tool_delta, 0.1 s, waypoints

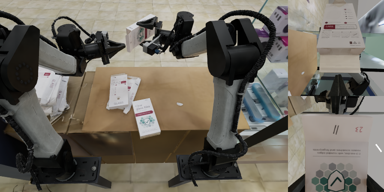R -12 348 573, -97 1 25, -1 -100 2, 81. L -79 349 488, 95 0 31, -1 -100 4, 0. Camera 555, 1 82 58, 100 -2 0

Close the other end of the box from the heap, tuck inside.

R493499492500499500497 L498503503500499501501
